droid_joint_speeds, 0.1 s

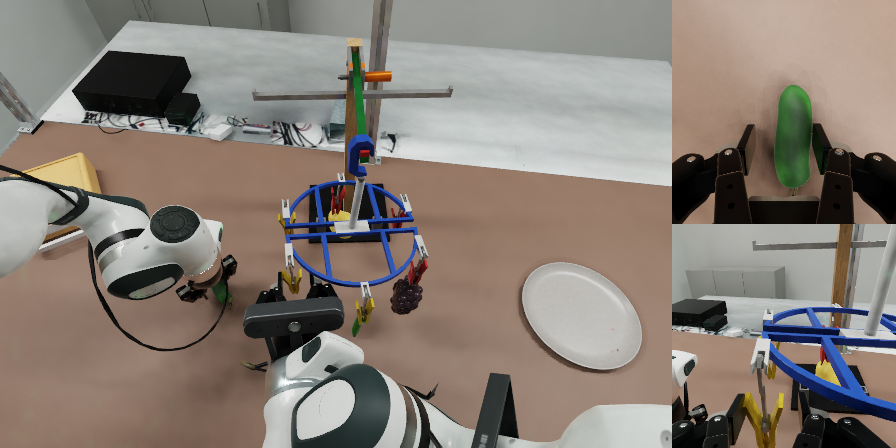R joints 45 21 25 -112 -105 124 128, 409 94 282, 91 25 -34, 26 -96 -1, 49. L joints -23 21 -1 -136 30 157 -100, 474 333 27, 12 14 -98, 75 -66 0, 51. Camera 147 -15 839, 56 9 -82, 15 -99 0

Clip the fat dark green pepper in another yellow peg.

[0.00, 0.01, 0.00, 0.02, -0.01, 0.01, 0.00, 0.45, -0.01, 0.02, 0.02, 0.00, 0.05, 0.03, -0.03, 0.42]
